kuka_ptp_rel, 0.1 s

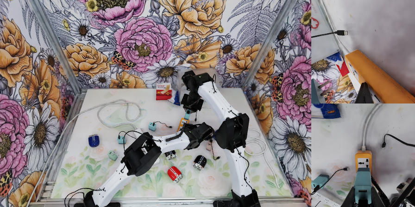R joints 21 135 138 -86 0 44, 442 -134 142, 11 4 -99, -39 -92 -9, 26. L joints -59 142 111 -27 -43 57, 393 -122 43, 78 3 -62, -61 24 -75, 0. Camera -130 51 881, 65 -1 -76, -2 -100 0

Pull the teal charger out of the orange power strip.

R: PTP_REL {A1 -1.15, A2 -1.38, A3 -4.01, A4 2.08, A5 -0.38, A6 -3.38}
R: GRIP(0.0)
L: PTP_REL {A1 0.11, A2 -0.14, A3 0.49, A4 -1.39, A5 0.61, A6 0.19}
